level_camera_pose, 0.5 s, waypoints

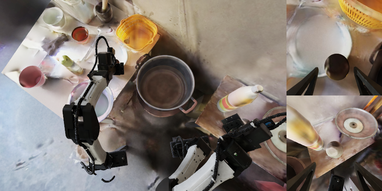R 387 629 -4, 64 73 23, 43 -10 -90, 93. L -212 776 368, 3 81 59, 100 -1 -4, 85. Camera 826, -5 97 23, 100 5 0
R597657249564573523543490410093 L447694342503581559600499496085

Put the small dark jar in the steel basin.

R598655250568569525542491410094 L447697345502580560600500496085
